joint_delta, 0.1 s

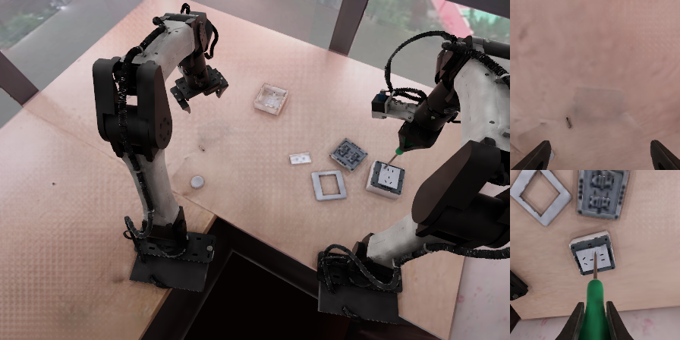R joints -12 93 87 -84 0 -74, 276 -291 182, 0 -1 -100, 88 -47 0, 21. L joints -1 111 93 -68 -3 -43, 383 232 116, 8 4 -100, 67 -74 2, 93. Camera -114 6 733, 44 7 -90, 15 -99 0

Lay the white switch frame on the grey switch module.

R491500516478501555479 L548505496544483573501
